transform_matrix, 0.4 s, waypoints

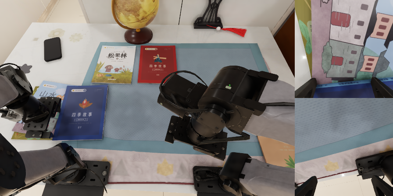R 78 -107 106, 0 0 -100, -28 -96 0, 92. L 153 354 23, 7 9 -99, 100 3 7, 91. Camera -45 -5 545, 51 5 -86, 5 -100 -2
right matrix: 0.959 -0.284 0.001 0.078 -0.284 -0.959 -0.002 -0.107 0.002 0.002 -1.000 0.106; gripper: 0.092
left matrix: -0.034 0.997 0.072 0.153 0.995 0.028 0.091 0.354 0.089 0.074 -0.993 0.023; gripper: 0.091

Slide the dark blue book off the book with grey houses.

right matrix: 0.957 -0.289 -0.007 0.078 -0.289 -0.957 0.004 -0.107 -0.008 -0.002 -1.000 0.105
left matrix: -0.050 0.999 0.020 0.146 0.999 0.050 0.013 0.322 0.012 0.020 -1.000 0.018; gripper: 0.092
